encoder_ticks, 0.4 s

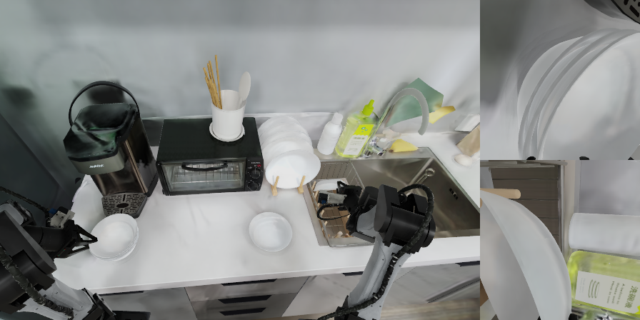R joints -20 124 47 58 -27 -98, 487 -411 48, 95 12 -29, 29 3 96, 14. L joints 51 89 53 -66 33 21, 199 409 85, 31 -49 -82, 45 -68 58, 27. Camera -113 -20 813, 68 0 -73, 3 -100 3
1818,3454,2578,2711,1746,932,14,2624,3058,2647,1294,2425,2288,27

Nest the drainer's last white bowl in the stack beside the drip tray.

1826,3464,2591,2748,1744,951,6,2674,3053,2747,1134,2398,2354,28
